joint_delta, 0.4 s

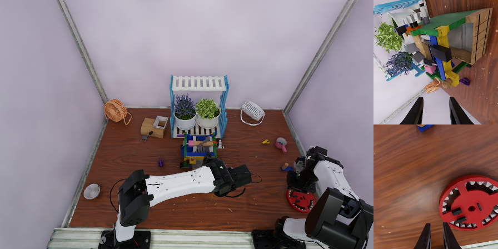R joints -30 77 48 -59 -3 -9, 188 -404 68, 5 2 -100, -35 -94 -3, 17. L joints -71 109 95 -68 -55 32, 249 -17 197, 79 18 -58, -61 26 -75, 34. Camera -115 58 882, 64 0 -77, 0 -100 0

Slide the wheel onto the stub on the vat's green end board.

R501504490498524515499
